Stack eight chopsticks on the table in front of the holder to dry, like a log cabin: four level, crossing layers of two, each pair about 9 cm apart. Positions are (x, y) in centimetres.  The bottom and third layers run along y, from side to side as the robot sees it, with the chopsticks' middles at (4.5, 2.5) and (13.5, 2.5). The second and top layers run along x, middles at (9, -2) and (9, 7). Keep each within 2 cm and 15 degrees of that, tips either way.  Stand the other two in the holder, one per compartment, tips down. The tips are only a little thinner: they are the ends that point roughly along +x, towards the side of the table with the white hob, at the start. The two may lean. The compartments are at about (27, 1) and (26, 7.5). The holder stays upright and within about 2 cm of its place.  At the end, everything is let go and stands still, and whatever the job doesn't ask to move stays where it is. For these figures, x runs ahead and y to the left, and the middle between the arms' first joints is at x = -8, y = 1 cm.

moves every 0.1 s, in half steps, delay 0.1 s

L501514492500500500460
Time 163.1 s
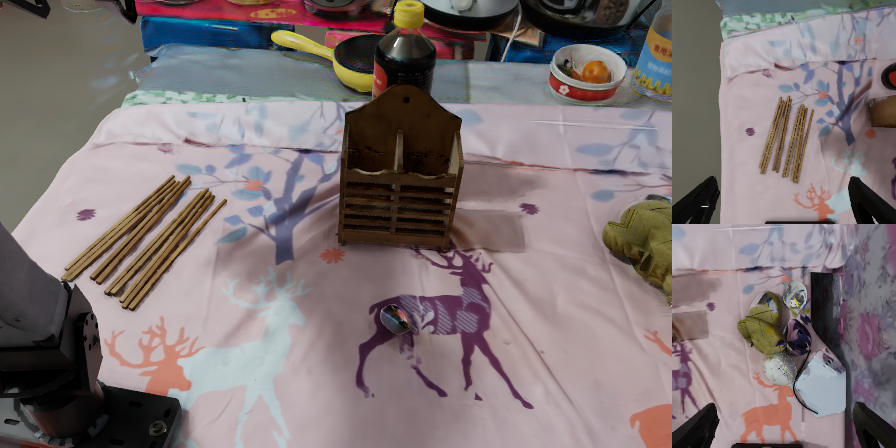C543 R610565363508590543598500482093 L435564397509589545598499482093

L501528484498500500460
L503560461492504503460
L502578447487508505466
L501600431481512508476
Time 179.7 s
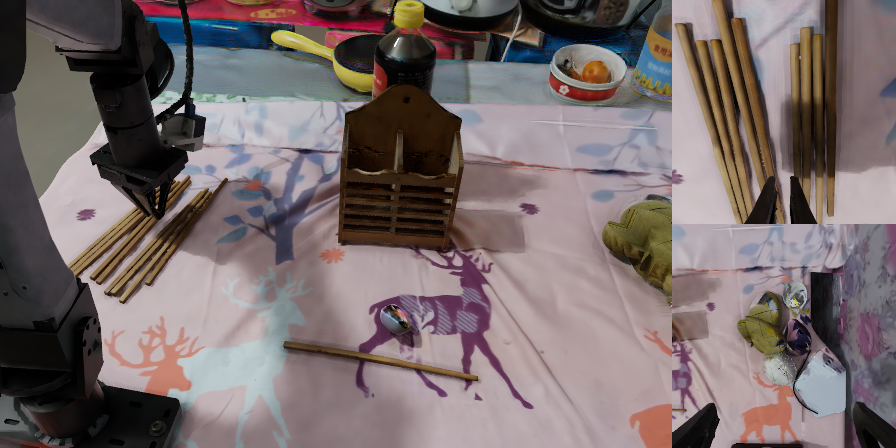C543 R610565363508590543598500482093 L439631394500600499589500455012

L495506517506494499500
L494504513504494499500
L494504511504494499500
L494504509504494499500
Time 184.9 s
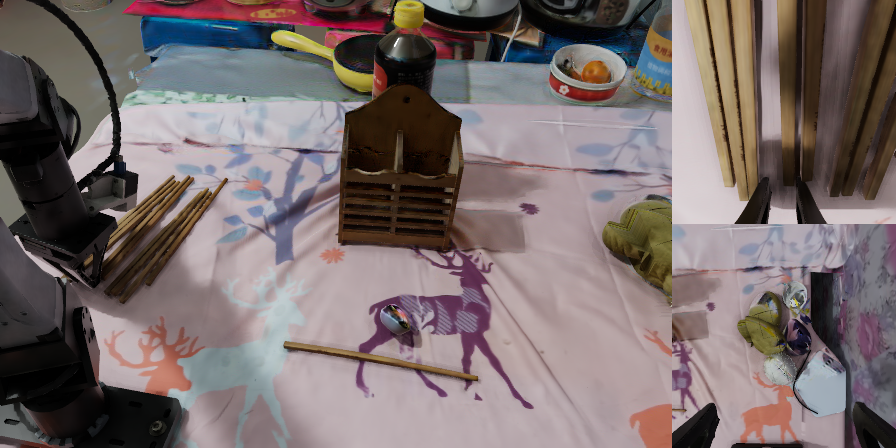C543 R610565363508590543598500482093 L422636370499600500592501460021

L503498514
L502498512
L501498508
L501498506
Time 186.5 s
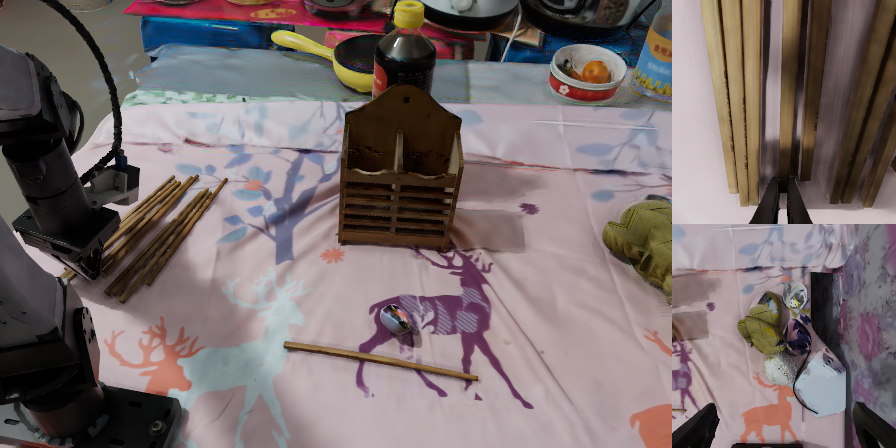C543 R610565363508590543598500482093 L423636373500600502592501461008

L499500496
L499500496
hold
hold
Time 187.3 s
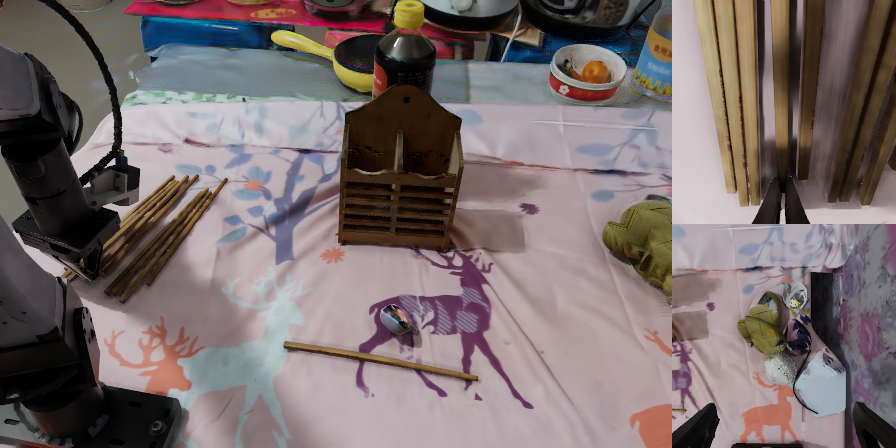C543 R610565363508590543598500482093 L423636372501600501592500461006

L500500498500500502494
L500482498
L500466498
L509452494500512500494
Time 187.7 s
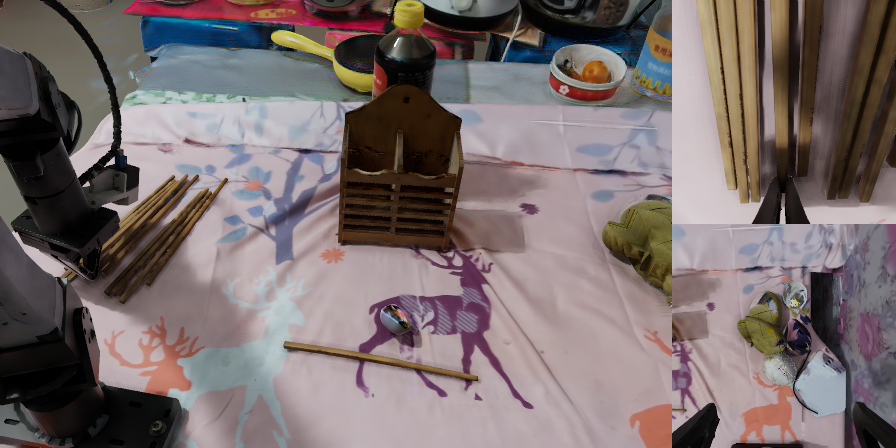C543 R610565363508590543598500482093 L423634372501600502592500461006

L521446490500524500494
L542464474498546498494
L562482462497564496494
L573496454497578494494
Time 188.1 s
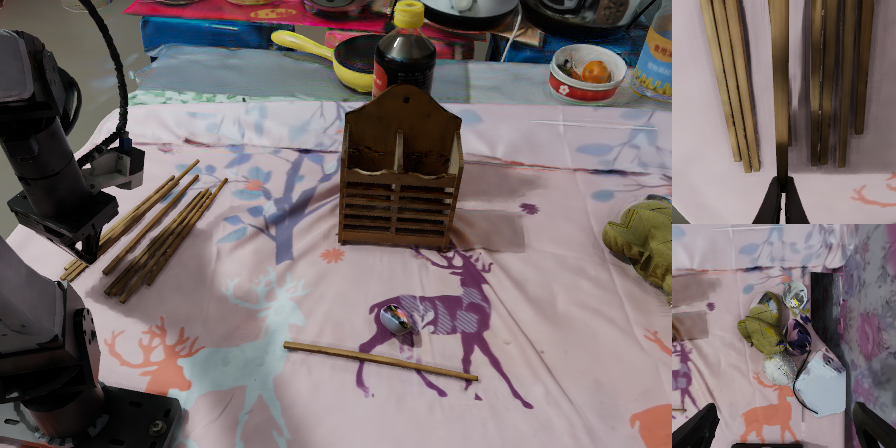C543 R610565363508590543598500482093 L427627371500600505584503445006

L580508447497586494494
L591510451495588493494
L598510458497590494494
L618508478497582494494
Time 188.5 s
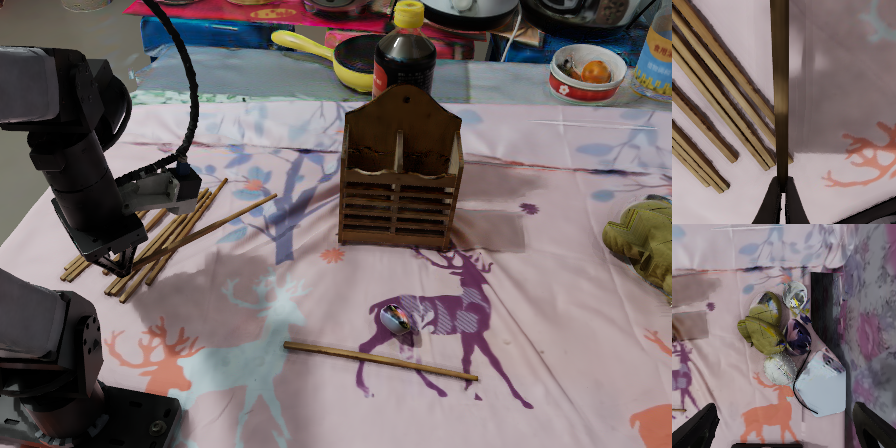C543 R610565363508590543598500482093 L441627365504600504550502413006

L635510491499572496494
L647510516501554496494
L655502545509536494494
L659500558511530494494
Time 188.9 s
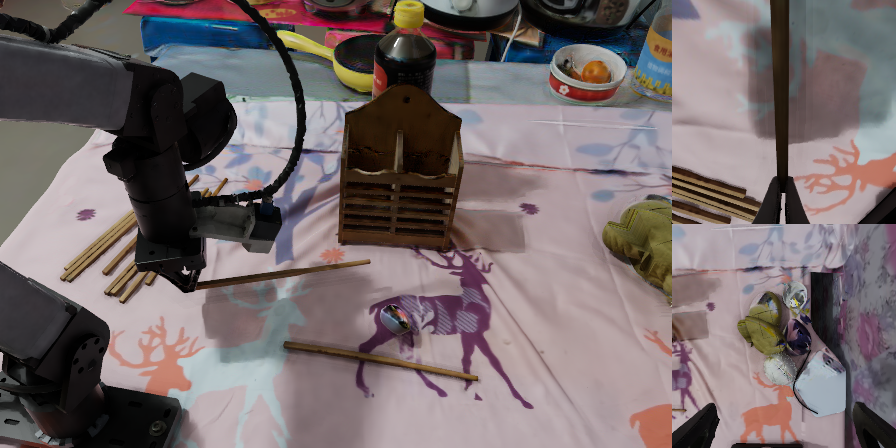C543 R610565363508590543598500482093 L462629363503600499511498401006

L662498560511530496494
L639508539506536501494
L617516519503540506494
L574528503501532506494
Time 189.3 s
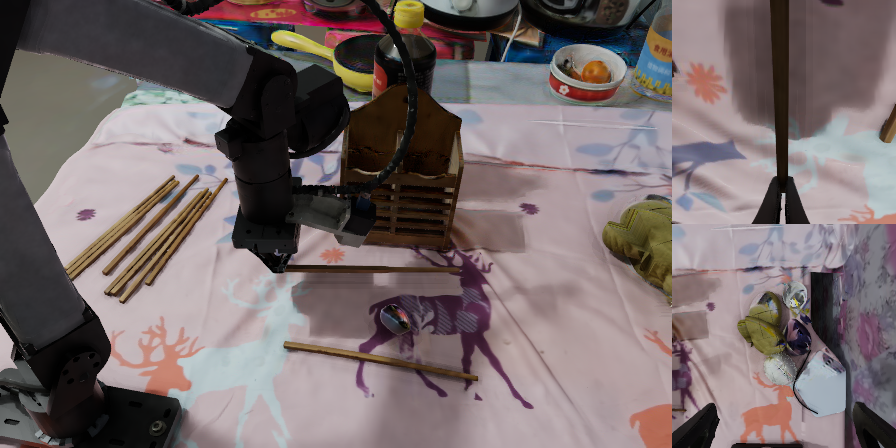C543 R610565363508590543598500482093 L486629369504600500491501400006

L542534498501522506494
L518534501503512504494
L513530504502506502494
L511522502
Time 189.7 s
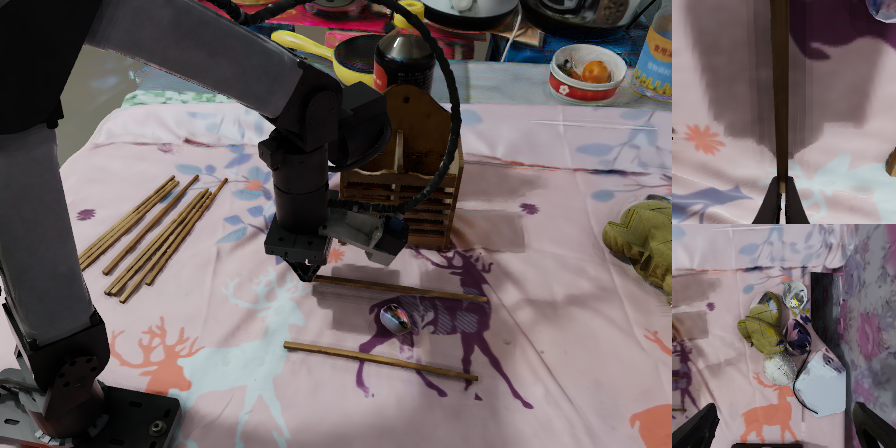C543 R610565363508590543598500482093 L490633369502600500483500401006

L506518501
L504516497
L501516496
L501516496
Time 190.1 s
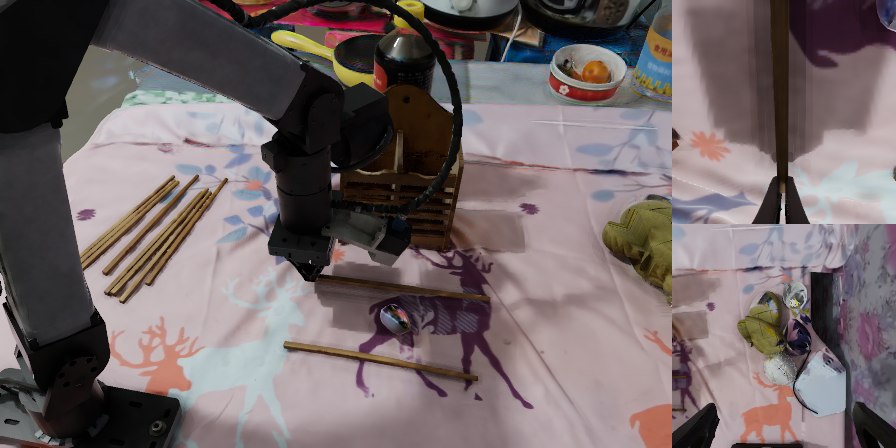C543 R610565363508590543598500482093 L491633370503600500483501402006

L501516496
L499514496
L499508496
hold
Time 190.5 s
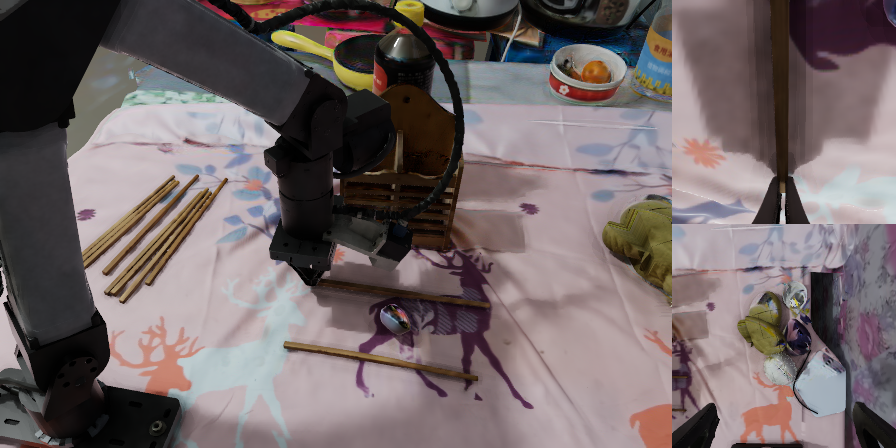C543 R610565363508590543598500482093 L491635369501600500482500402006

hold
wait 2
L500500498500500500514
L500500498500500500511
L500500500500500500509
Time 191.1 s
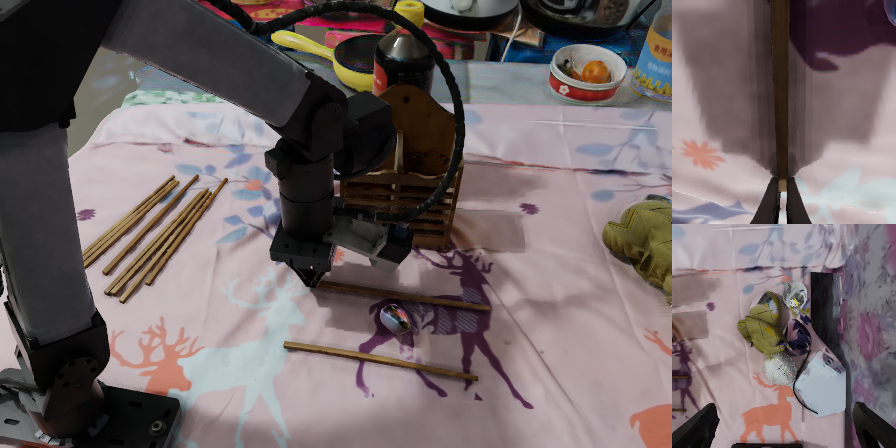C543 R610565363508590543598500482093 L491635369501600500481500402017

hold
hold
hold
L498482500
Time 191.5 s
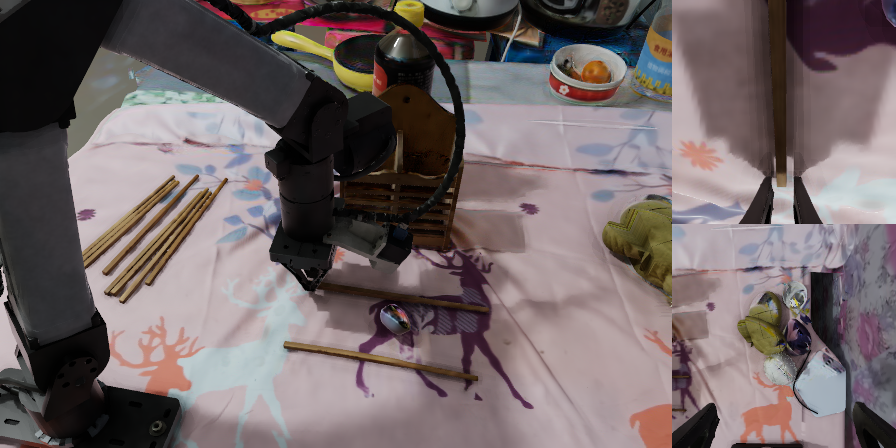C543 R610565363508590543598500482093 L491635369501600500481500402017

L496464501
L468454502502482500500
L444446506503466495500
L404456508503440493500
L367476504501420496500
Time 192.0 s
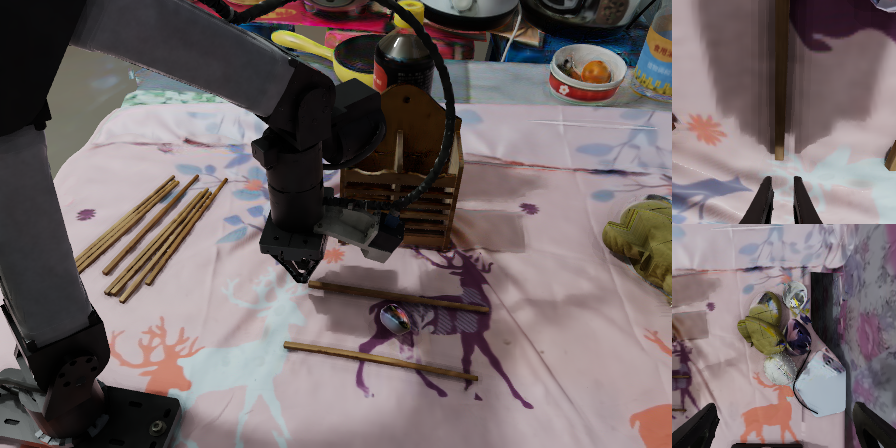C543 R610565363508590543598500482093 L485629370503600502493503400017

L354490503498410498500
L359490508498406498500
L368488514498406498500
L372492513496406499500
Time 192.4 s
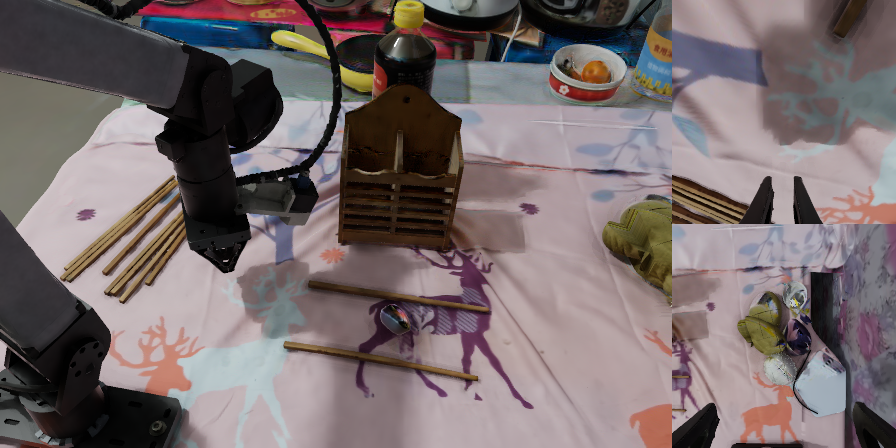C543 R610565363508590543598500482093 L460628372502600503541502409017

L374494509496408499500
L373494507494410499500
L385494505496418501500
L399496506498426500500
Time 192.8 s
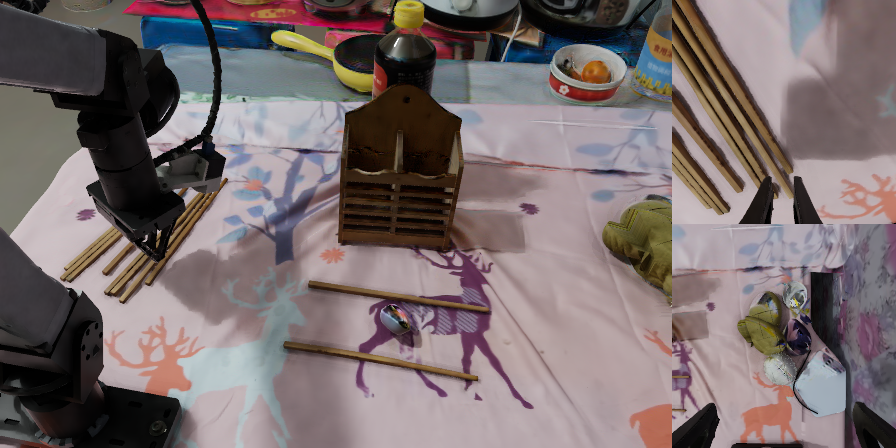C543 R610565363508590543598500482093 L438628375501600502580501440017

L430506505500446500500
L450516505500460500500
L473520507500478500500
L485520505502488500500
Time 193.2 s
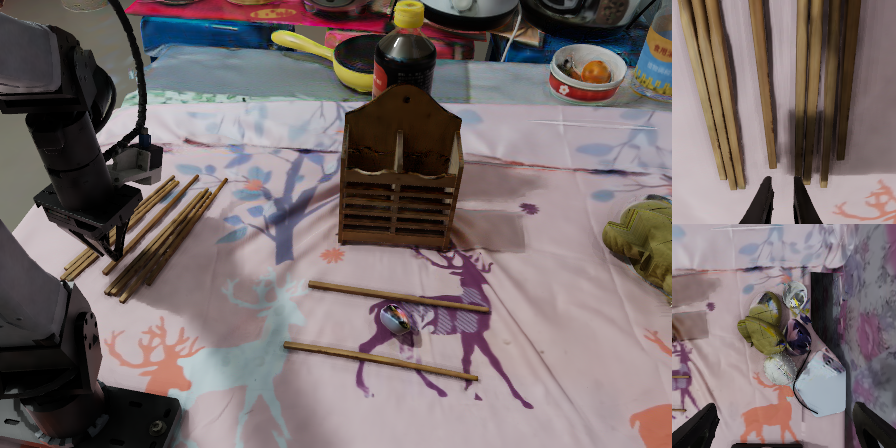C543 R610565363508590543598500482093 L429630375500600500592500460017

L493512505502492500500
L495504505504494499500
L495500505502494500500
L494500503502494500500
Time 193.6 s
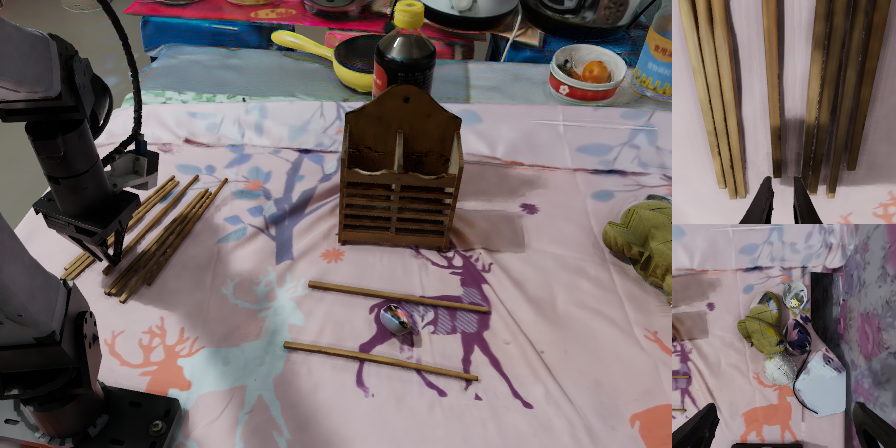C543 R610565363508590543598500482093 L429632375500600501592500460017

L496500501502494500500
L496500501502494500500
hold
hold
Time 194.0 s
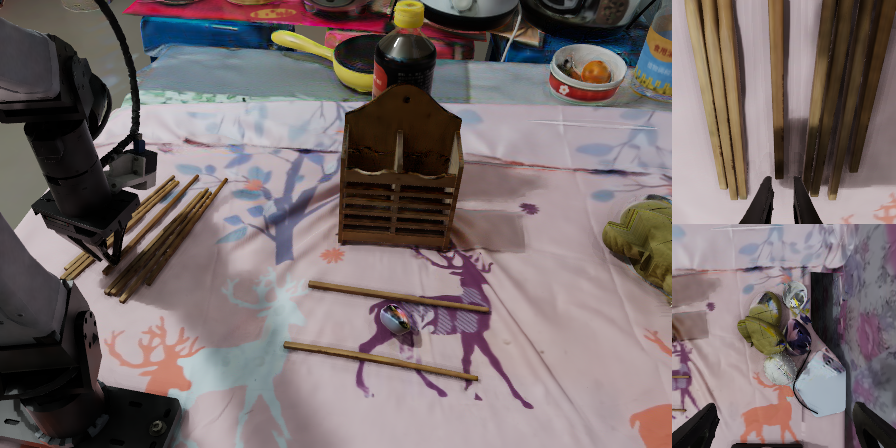C543 R610565363508590543598500482093 L428632375500600501593500462017

hold
hold
hold
L497498505500502500500
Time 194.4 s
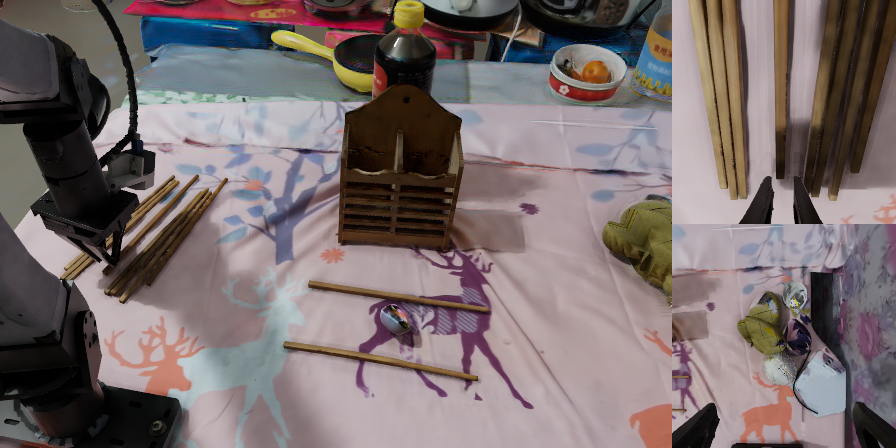C543 R610565363508590543598500482093 L428632375500600501593500463017

L493498507500504500500
L495504507
L499508508500506500500
L501514508500506500500
L503516506
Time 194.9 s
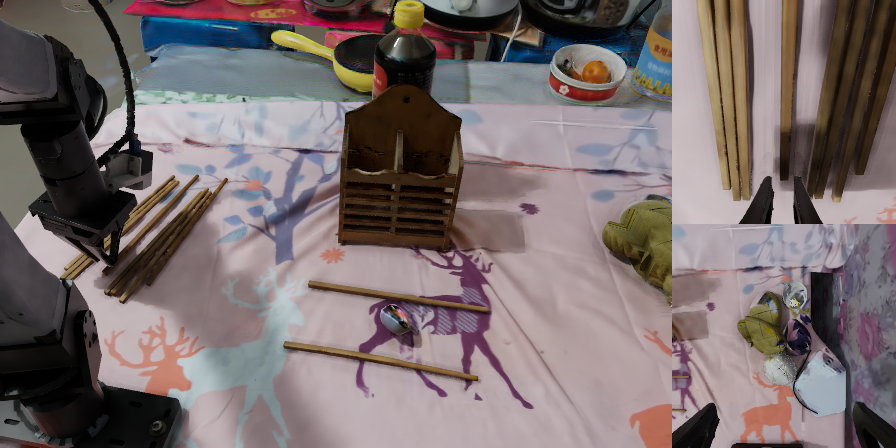C543 R610565363508590543598500482093 L427633376500600502593501464017

L502518502
L502518502
L502516502
L504514501
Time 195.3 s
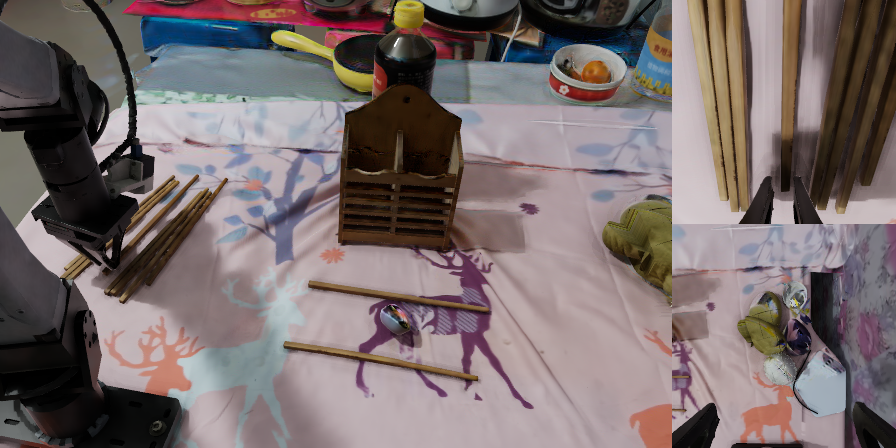C543 R610565363508590543598500482093 L427635376500600502593501463017

L504510501
L504506501
L502504500
L504504499
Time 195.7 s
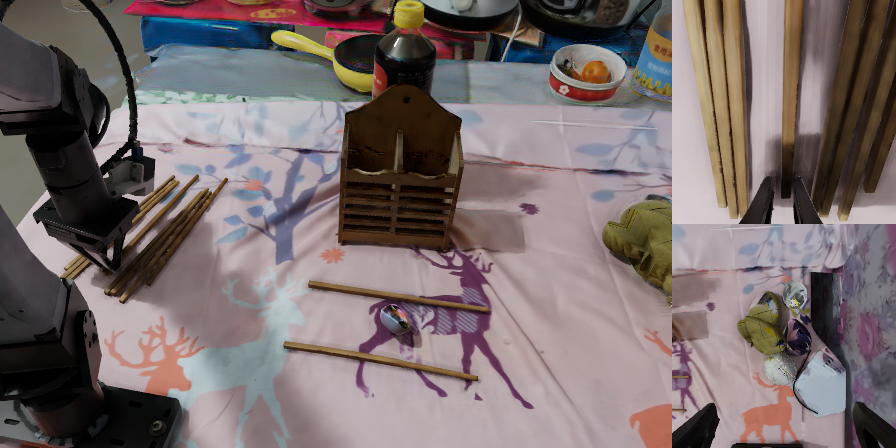C543 R610565363508590543598500482093 L427636376500600502593501463017

L502504500
hold
hold
hold
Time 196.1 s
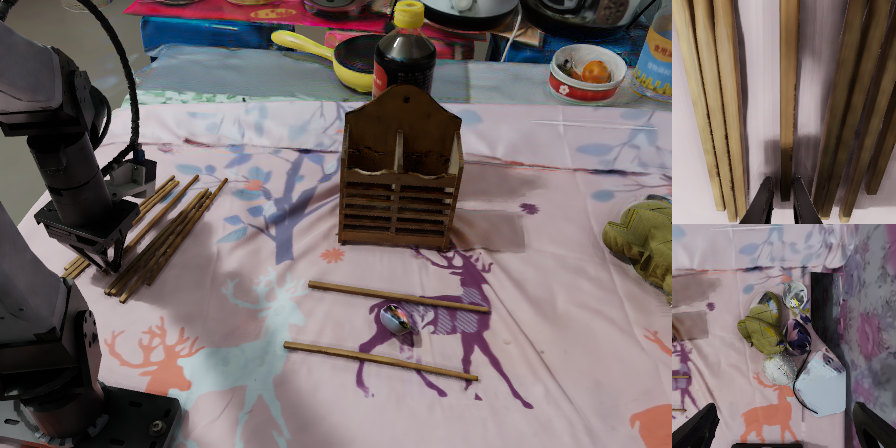C543 R610565363508590543598500482093 L427636376500600501593500462017

hold
L502500500500500500492
L502500500500500500492
L502500500500500500495
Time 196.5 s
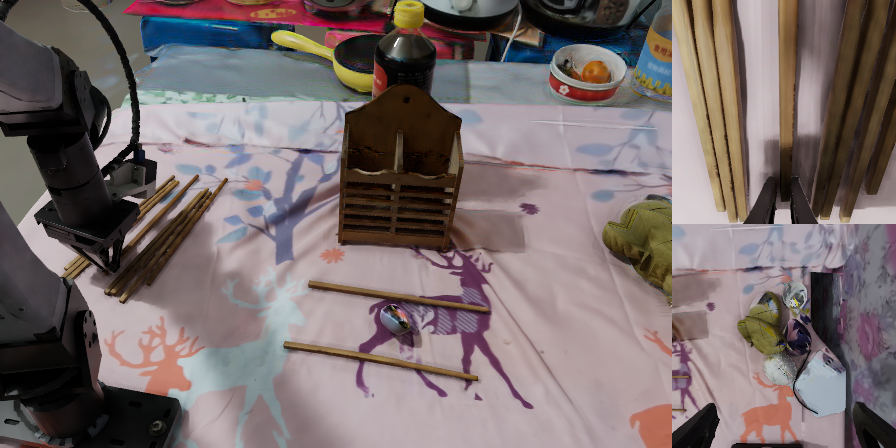C543 R610565363508590543598500482093 L427636376500600501592500462009

hold
hold
hold
hold
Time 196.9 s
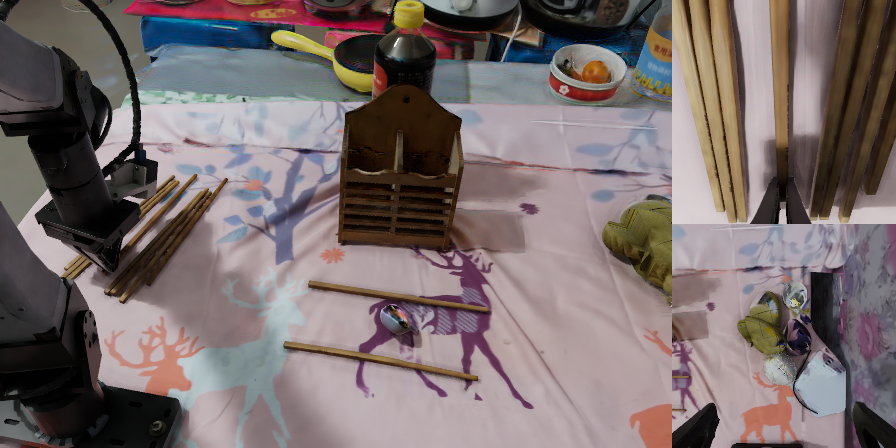C543 R610565363508590543598500482093 L427636376500600501592500461007

hold
L500500500500500500492
L500500500500500500492
L500500500500500500494
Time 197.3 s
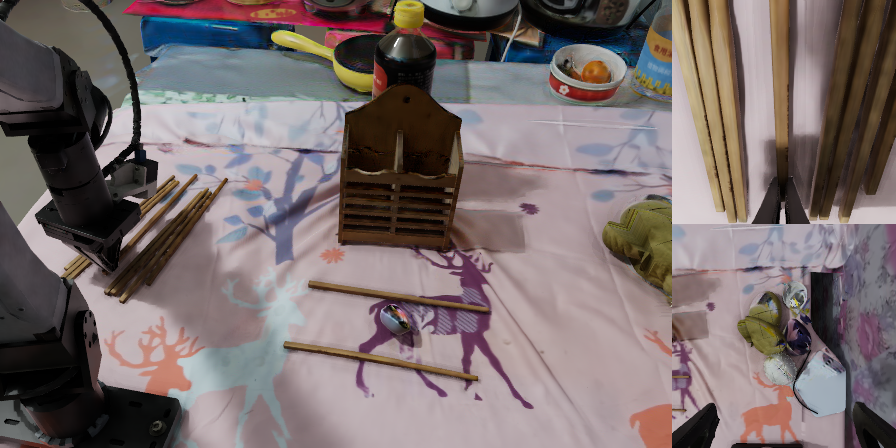C543 R610565363508590543598500482093 L427636376500600501592500461006

L500500500500500500494
L500500500500500500494
L500482500
L500464500
L512446490
L525434481502498500494
L556448453500494500494
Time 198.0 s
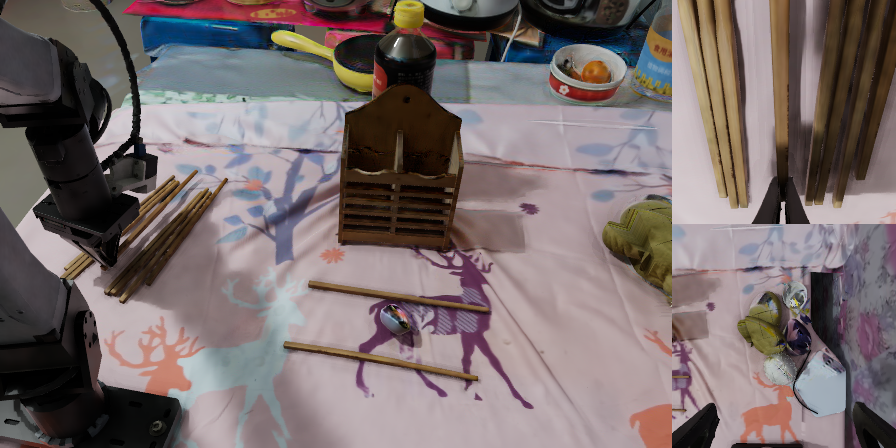C543 R610565363508590543598500482093 L429631375500600502592501460006

L582468424496488499494
L602488402493484495494
L605502387489476496494
L606502389491470494494
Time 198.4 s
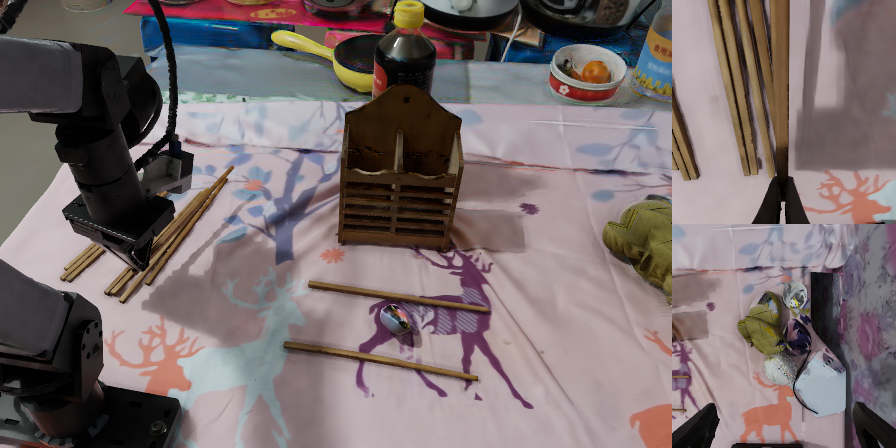C543 R610565363508590543598500482093 L446627364501600503590500456006

L607500395491464494494
L603498398493460495494
L602500400493456495494
L602506404495454497494
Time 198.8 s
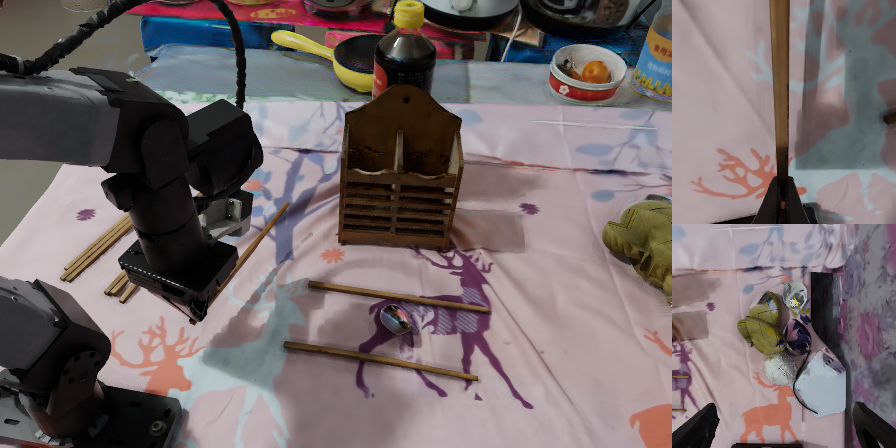C543 R610565363508590543598500482093 L465627345504600500590496457006

L610508413497454496494
L627500438501454496494
L645490459505456493494
L636490489507460493494
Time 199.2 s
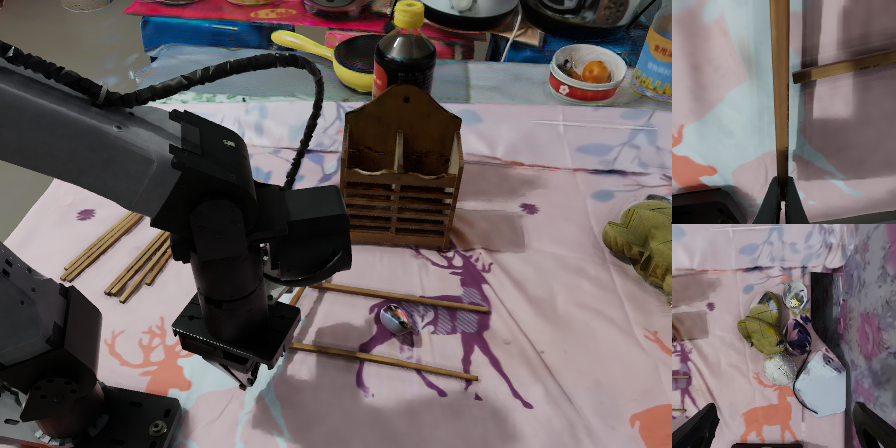C543 R610565363508590543598500482093 L482630330499600497594500467006

L620492512508468497494
L577506522506476499494
L547516524506484501494
L518518519506490501494
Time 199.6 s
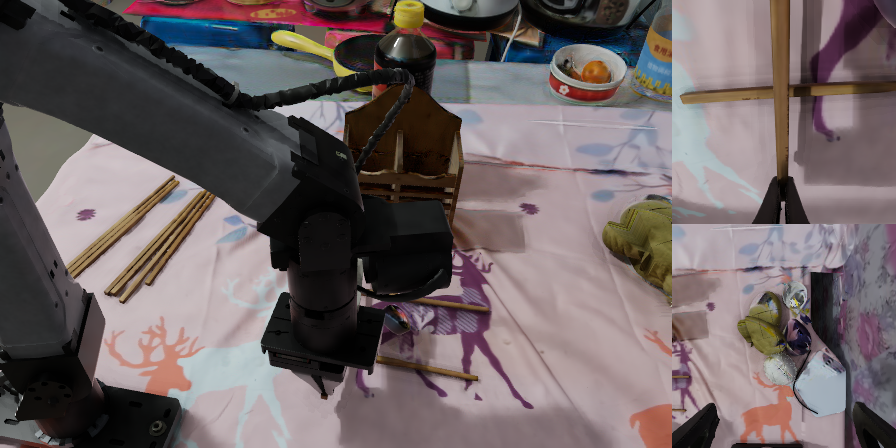C543 R610565363508590543598500482093 L497632330500600497597499478006

L511514516506492499494
L509508517506494499494
L505504515506496499494
L499504516506496501494
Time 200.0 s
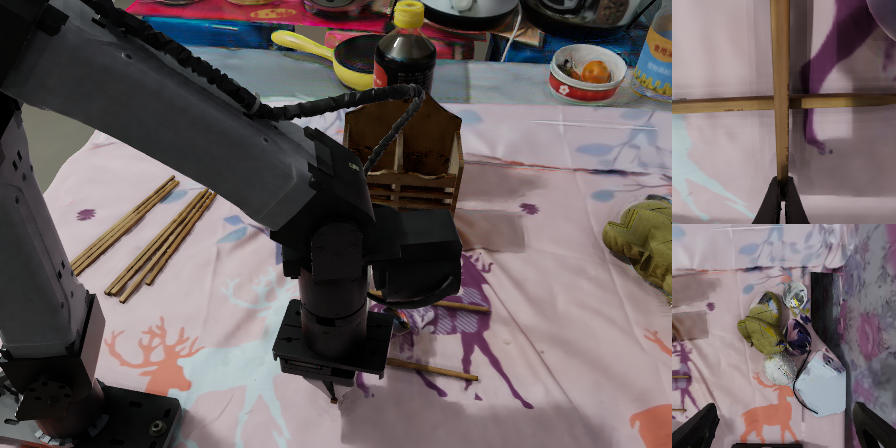C543 R610565363508590543598500482093 L499633330502600498598498479006

L497502515507496503494
L495502515505496503494
L495502515505496503494
L494502513505496503494
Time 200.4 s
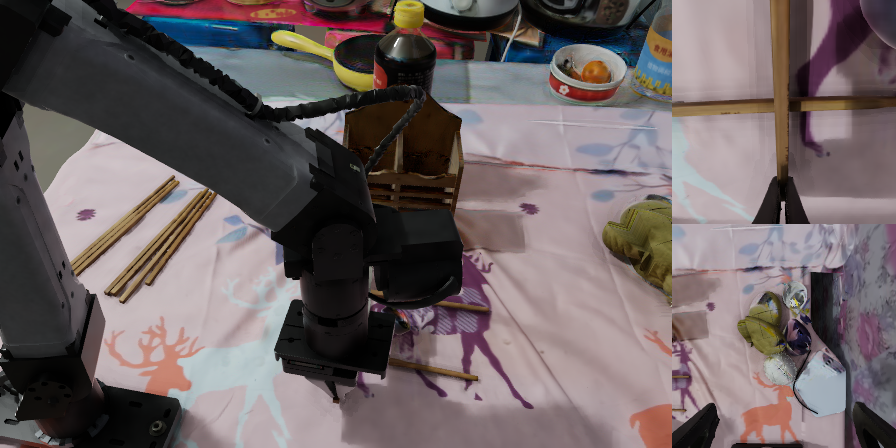C543 R610565363508590543598500482093 L499633331502600498598498479006

L496502509
L497500505
hold
hold
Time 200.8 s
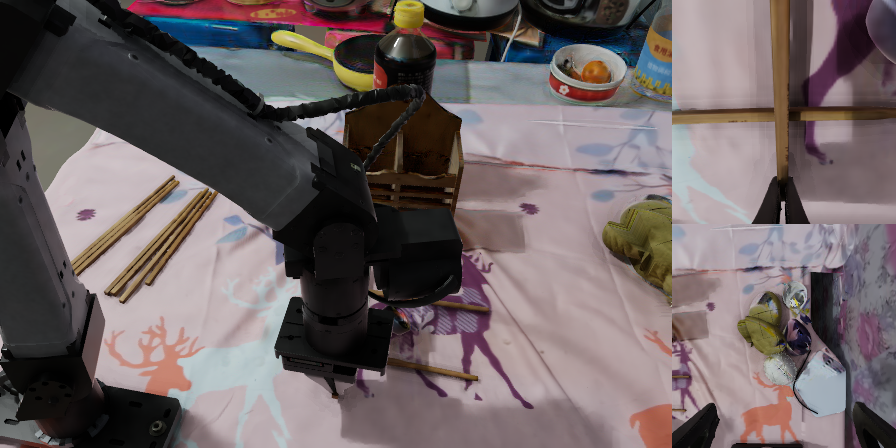C543 R610565363508590543598500482093 L499634332501600500598499480006

hold
hold
hold
hold
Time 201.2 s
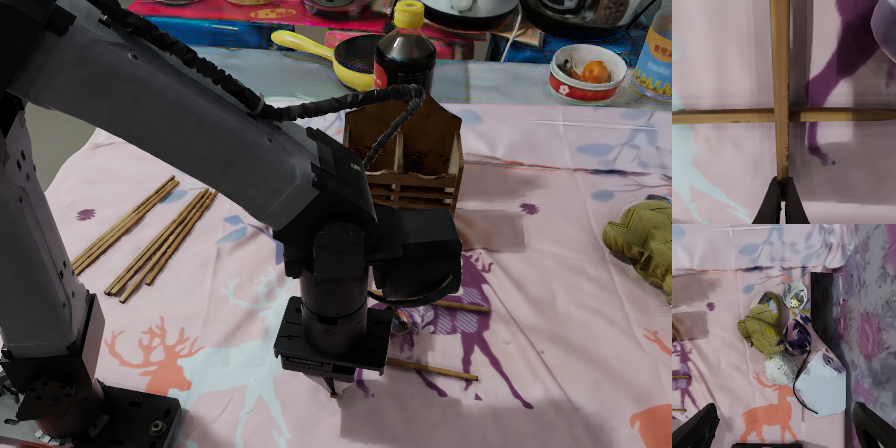C543 R610565363508590543598500482093 L498634332500600500598500480006

hold
hold
L502498500500500500514
L502498500500500498511
L502498500500500498509
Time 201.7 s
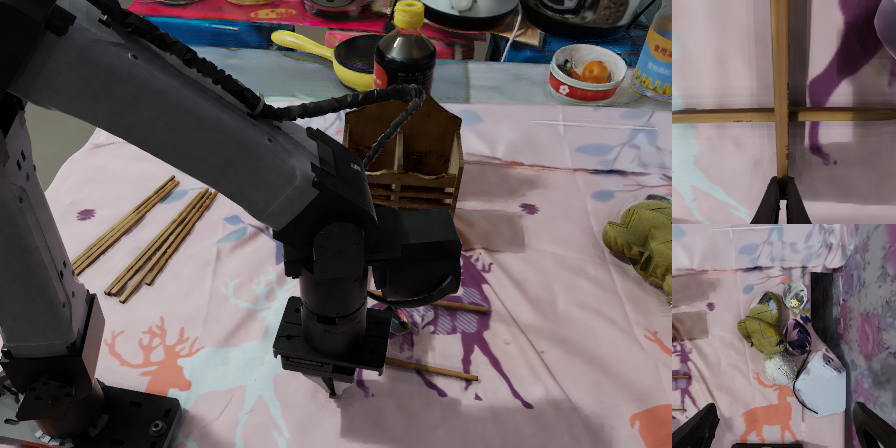C543 R610565363508590543598500482093 L498634332500600500598500480017

hold
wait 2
L502480500
L500462500
L478448512500502500500
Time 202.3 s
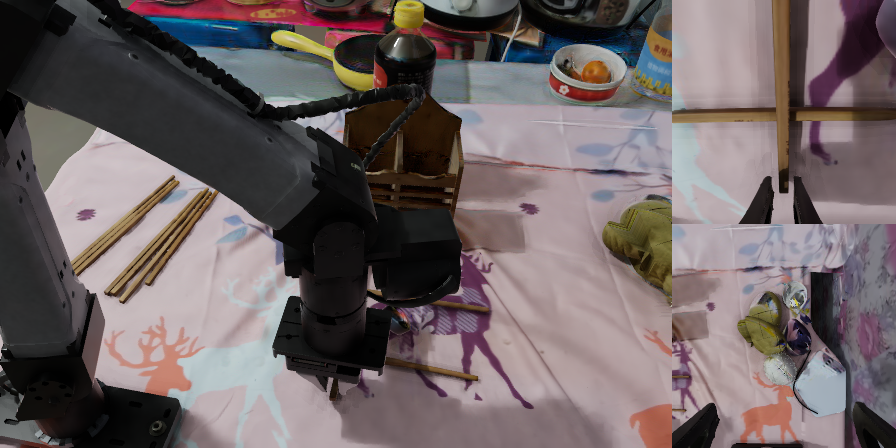C543 R610565363508590543598500482093 L498633332500600500598500481017

L455442522502504500500
L409462537503508504500
L375484548503514506500
L345506555504520511500
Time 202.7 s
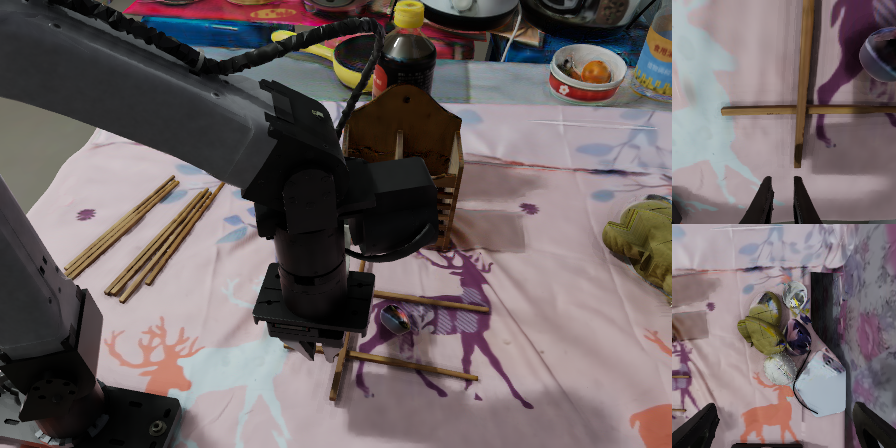C543 R610565363508590543598500482093 L489625338504600501598497483017

L342508558506524511500
L348506557506528509500
L349506554506532509500
L352510556506536511500
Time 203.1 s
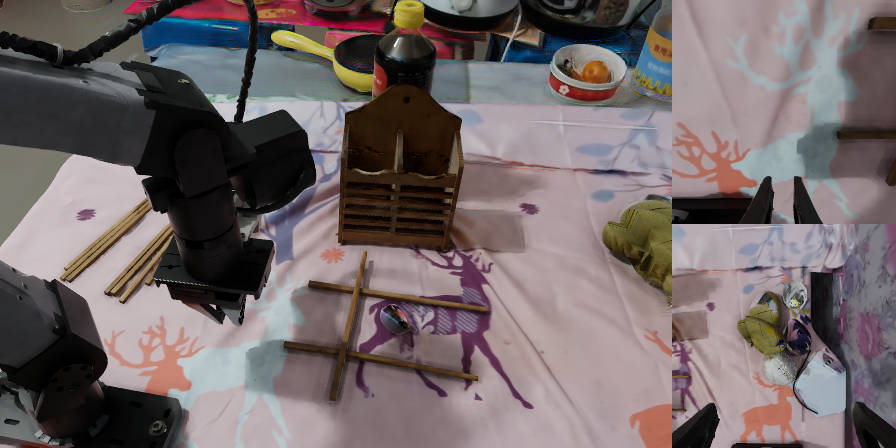C543 R610565363508590543598500482093 L464625350502600505599499483017

L354514555504540511500
L356516549502546510500
L361518542498550509500
L389526525494554503500
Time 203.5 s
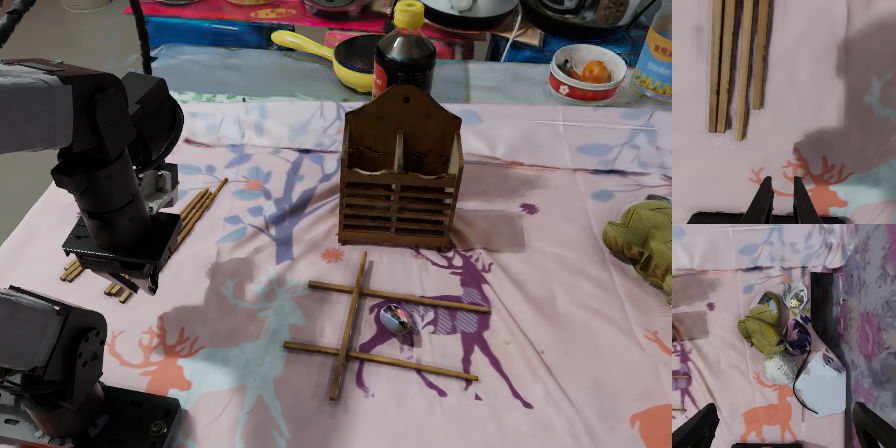C543 R610565363508590543598500482093 L438626360498600506598503483017

L413536516491554498500
L455544510493548495500
L483548509497538494500
L504540511503528493500
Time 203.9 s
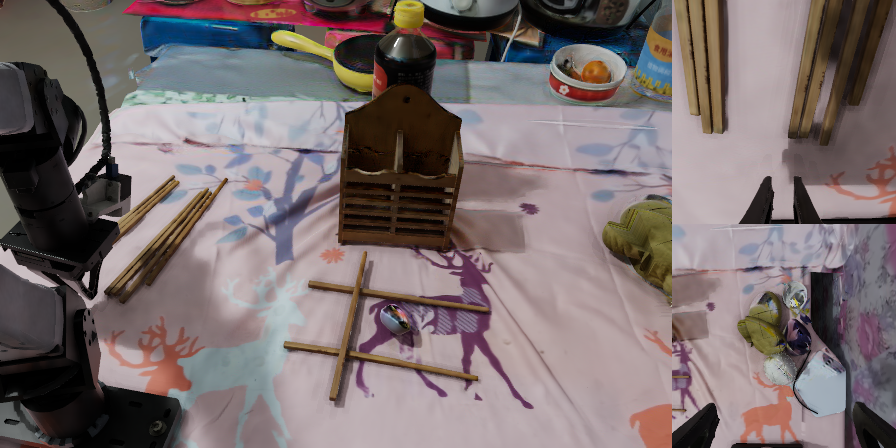C543 R610565363508590543598500482093 L426632360497600498595502468017

L507530515509518494500
L509518515509512494500
L508512511507508495500
L510508508505506495500
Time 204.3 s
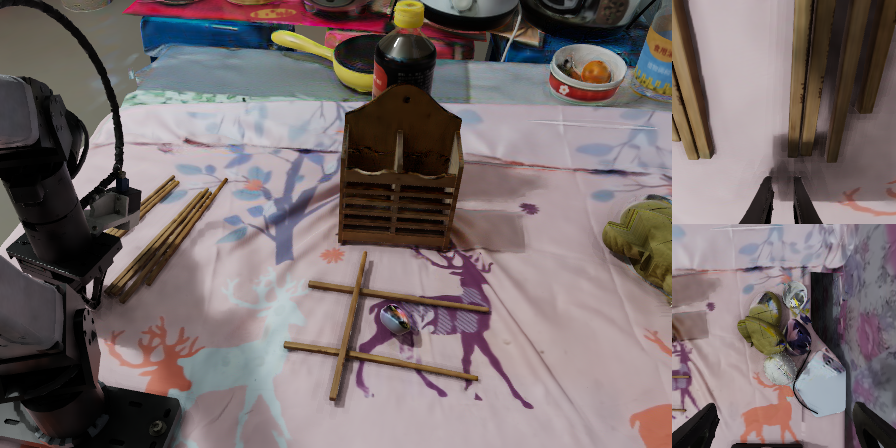C543 R610565363508590543598500482093 L426635361497600500592502462017

L509508504503506495500
L511508502503504493500
L511508502503504493500
L511506502501504496500
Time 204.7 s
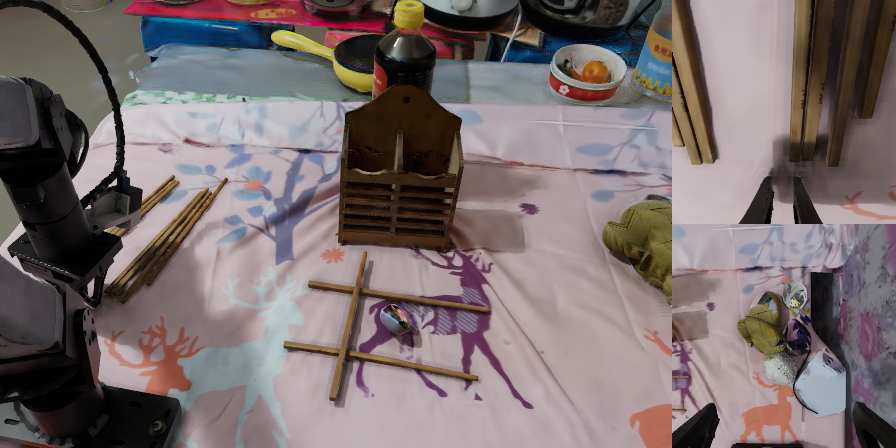C543 R610565363508590543598500482093 L426635361498600501592502461017

L506504501
L504502501
hold
hold
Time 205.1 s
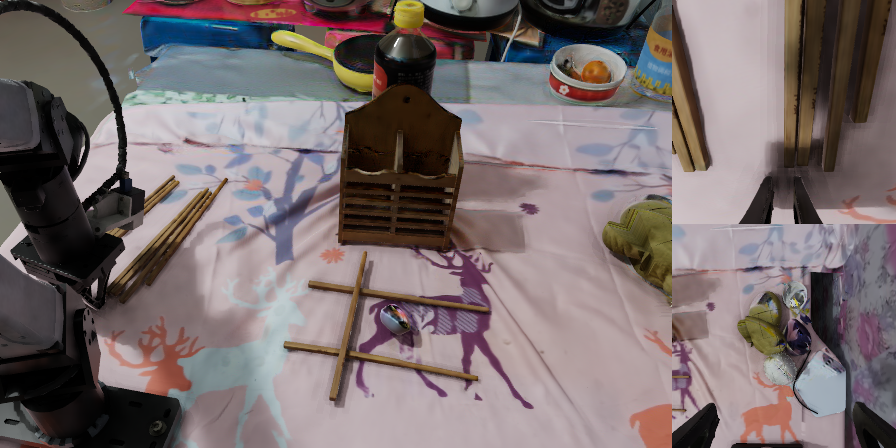C543 R610565363508590543598500482093 L427636361500600502592501461017

hold
L499500504
L498500509500502500500
L500500512
L501498518
L504496522
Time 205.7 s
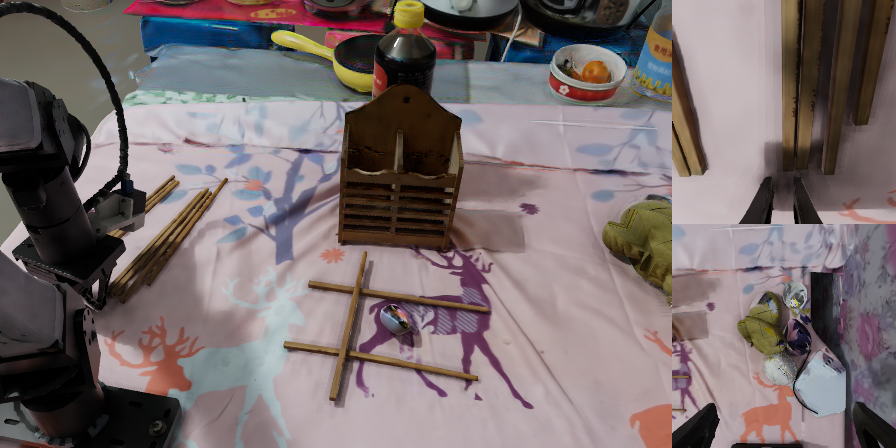C543 R610565363508590543598500482093 L427636362500600500592500460017

L504496524
L505496526
L505496526
L507496529
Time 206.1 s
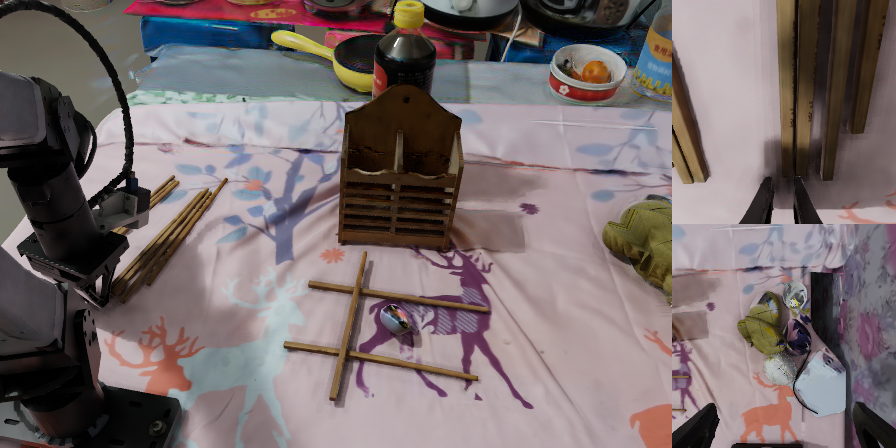C543 R610565363508590543598500482093 L427636363500600499591500458017

L508496531
L511496539
L514494544
L515496548506496499500
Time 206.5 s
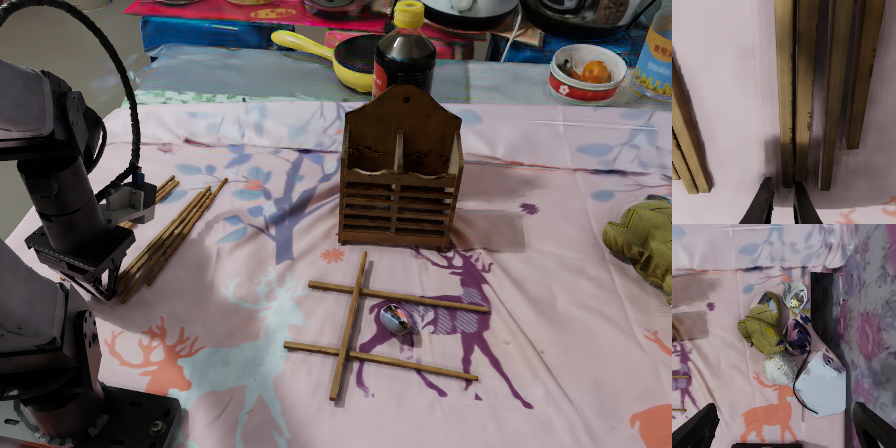C543 R610565363508590543598500482093 L429636366499600499591500458017

L515496548506496499500
L511496539506496499500
L507496527506496499500
L504496520506496499500
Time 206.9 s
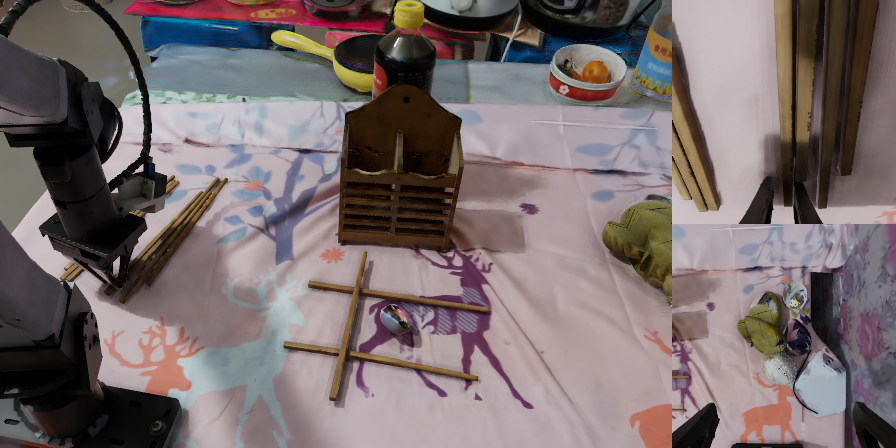C543 R610565363508590543598500482093 L431636370500600499591500458017

L501496516
L501496514
L500496512
L500496512
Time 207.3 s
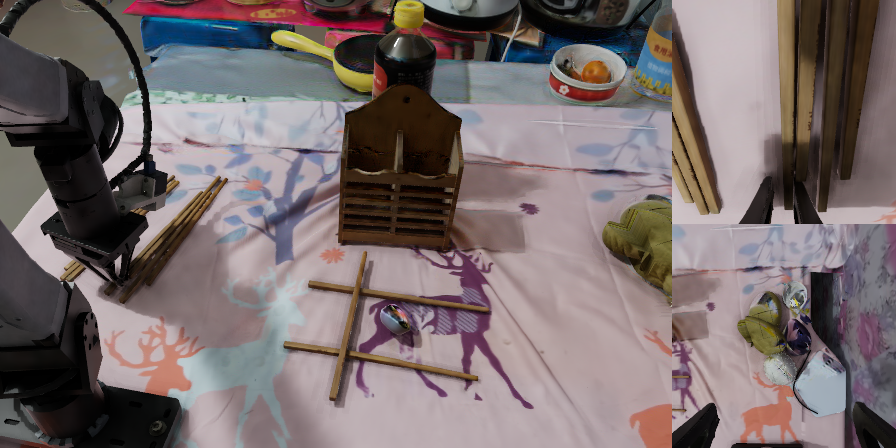C543 R610565363508590543598500482093 L431636371500600500591500459017

L500496510
L501496508
L501498504
hold
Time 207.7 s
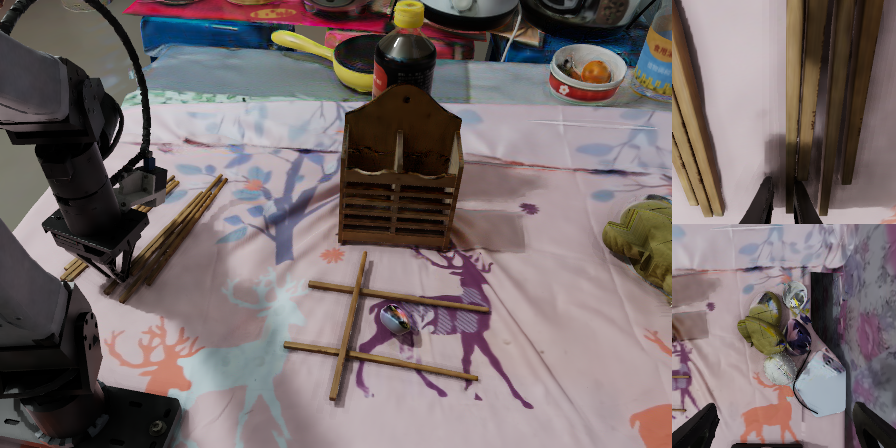C543 R610565363508590543598500482093 L431636372500600502591501459017

hold
hold
L500500498498500500492
L500500498498500500492
L500500498498500500495
